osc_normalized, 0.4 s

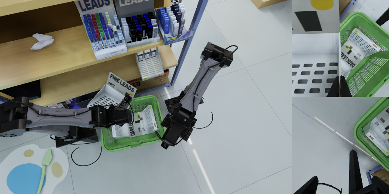R -140 -194 388, -8 -8 -99, 78 61 -12, 92. L 30 35 384, 36 -36 -86, -79 -61 -8, 3. Camera -207 -16 1168, 34 -10 -94, -30 -96 0

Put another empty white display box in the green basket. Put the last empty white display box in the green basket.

[-0.021, -0.024, 0.048, 0.034, 0.028, 0.051, -1.00, -0.277, -0.071, -0.209, 0.102, 0.100, -0.317, 0.96]
